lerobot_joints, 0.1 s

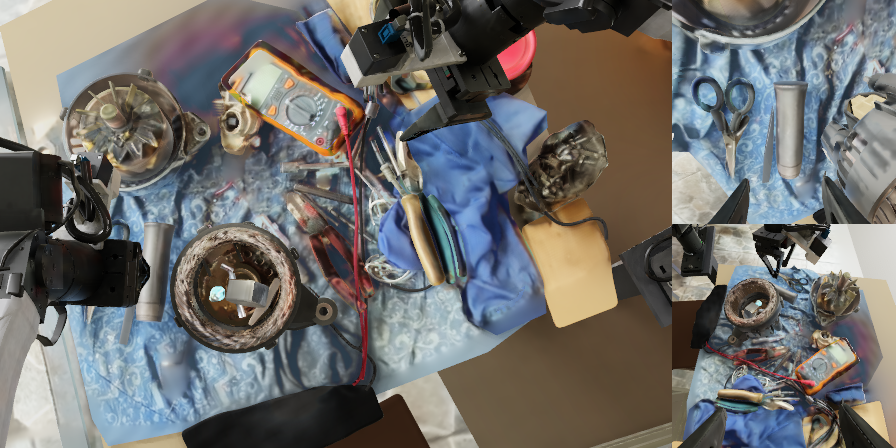R joints 36 98 102 -63 -32 -41, 278 -90 277, 4 69 -73, 100 -7 -1, 76. L joints -26 101 74 -58 14 6, 288 219 90, -1 -25 -97, -53 -82 22, 49. Camera 85 69 1036, 15 -8 -99, -47 -88 0
{"right_j1.pos": 35.7, "right_j2.pos": 98.3, "right_j3.pos": 101.9, "right_j4.pos": -63.2, "right_j5.pos": -31.6, "right_j6.pos": -40.8, "right_grip.pos": 83, "left_j1.pos": -26.1, "left_j2.pos": 100.9, "left_j3.pos": 73.9, "left_j4.pos": -57.6, "left_j5.pos": 13.9, "left_j6.pos": 5.8, "left_grip.pos": 53}

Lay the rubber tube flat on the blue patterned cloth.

{"right_j1.pos": 35.7, "right_j2.pos": 98.3, "right_j3.pos": 101.9, "right_j4.pos": -63.2, "right_j5.pos": -31.6, "right_j6.pos": -40.8, "right_grip.pos": 83, "left_j1.pos": -26.4, "left_j2.pos": 103.7, "left_j3.pos": 70.7, "left_j4.pos": -55.2, "left_j5.pos": 16.1, "left_j6.pos": 6.3, "left_grip.pos": 52}
